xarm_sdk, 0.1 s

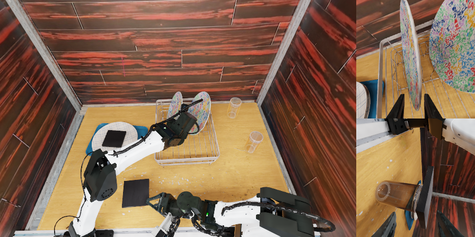R 102 42 127, 24 91 -33, 9 31 95, 55. L 442 -60 196, 83 0 -56, -19 -94 -28, 26. Camera -110 -69 898, 64 0 -77, -2 -100 -2
right.set_servo_cartesian([101.9, 42.3, 127.3, 109.0, -0.3, 165.1])
right.set_gripper_position(506)
left.set_servo_cartesian([442.4, -59.7, 195.5, -153.5, -51.0, -32.6])
left.set_gripper_position(242)

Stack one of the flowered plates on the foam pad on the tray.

right.set_servo_cartesian([107.8, 57.1, 136.8, 106.8, -0.2, 165.1])
right.set_gripper_position(511)
left.set_servo_cartesian([452.8, -66.1, 194.1, -156.0, -52.5, -31.5])
left.set_gripper_position(231)
